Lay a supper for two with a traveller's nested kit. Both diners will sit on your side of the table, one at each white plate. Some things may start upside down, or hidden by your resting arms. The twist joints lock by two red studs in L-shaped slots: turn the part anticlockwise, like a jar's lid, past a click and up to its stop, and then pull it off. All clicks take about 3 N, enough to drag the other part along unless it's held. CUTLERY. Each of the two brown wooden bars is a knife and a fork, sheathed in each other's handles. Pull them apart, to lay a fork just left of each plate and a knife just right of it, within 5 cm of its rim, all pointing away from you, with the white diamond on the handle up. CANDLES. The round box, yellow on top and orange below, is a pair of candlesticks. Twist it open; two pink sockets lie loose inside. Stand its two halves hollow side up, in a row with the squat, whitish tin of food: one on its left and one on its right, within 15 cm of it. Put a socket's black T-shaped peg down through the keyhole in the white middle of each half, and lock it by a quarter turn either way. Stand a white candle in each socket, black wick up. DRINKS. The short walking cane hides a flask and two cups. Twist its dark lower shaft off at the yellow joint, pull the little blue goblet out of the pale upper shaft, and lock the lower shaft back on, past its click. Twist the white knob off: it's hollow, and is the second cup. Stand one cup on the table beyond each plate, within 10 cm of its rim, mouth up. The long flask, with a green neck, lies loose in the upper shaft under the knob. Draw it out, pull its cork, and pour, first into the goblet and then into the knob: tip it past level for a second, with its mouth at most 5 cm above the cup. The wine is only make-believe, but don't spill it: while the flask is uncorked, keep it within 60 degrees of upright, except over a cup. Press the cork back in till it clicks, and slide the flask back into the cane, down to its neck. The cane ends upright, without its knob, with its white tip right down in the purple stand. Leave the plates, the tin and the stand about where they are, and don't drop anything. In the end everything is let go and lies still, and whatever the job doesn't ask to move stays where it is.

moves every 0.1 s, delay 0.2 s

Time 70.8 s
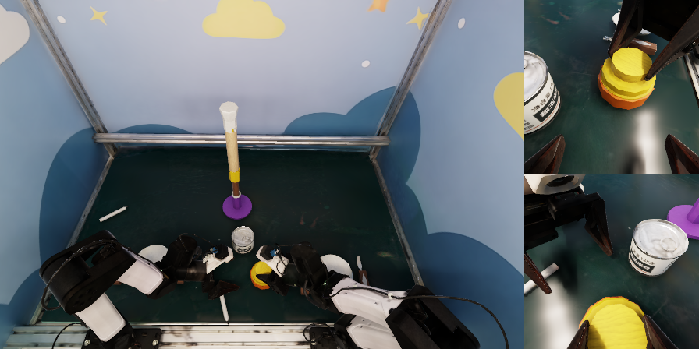C550 R505706331424555535544502590048 L486712329589544513520487403098

R495494503504500505490 L509488501513508491500
R495496502503500505490 L508490501512507492500
R496498501503500504490 L509490502511507492500
R497498500502500504490 L507487502511506492500
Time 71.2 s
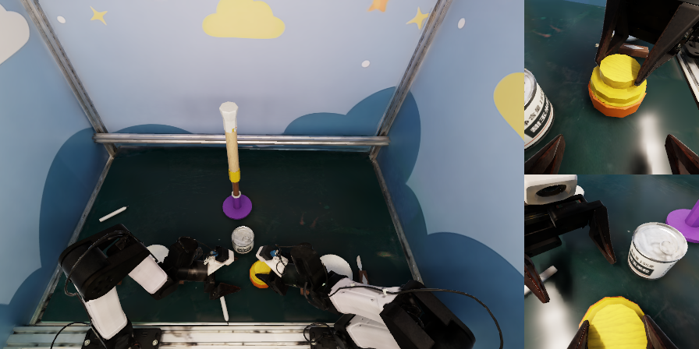C550 R504706331424553537544501590048 L488713328592539509513492401098

R498497499502500503490 L506486502510505492500
R498497499501500503490 L504484501509504493500
R498497499501500503490 L503485501509503494500
R498497499501500503490 L503486502508503495500
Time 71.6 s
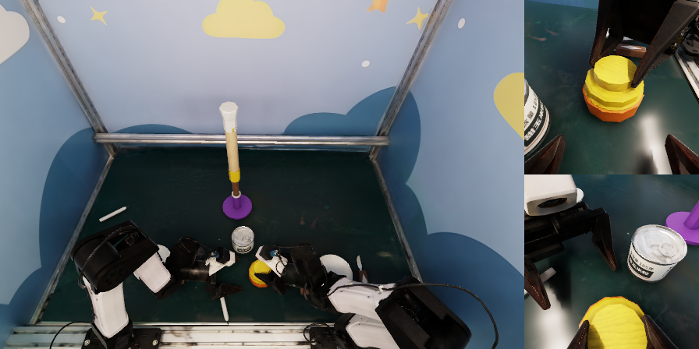C550 R504706332423552537544501590048 L489714328593536507510494401098

R498497499501500503490 L503487502508503495500
R498497499 L502488502507502495500
R498497500 L502490501505501496500
R498497500 L501493500503501497500
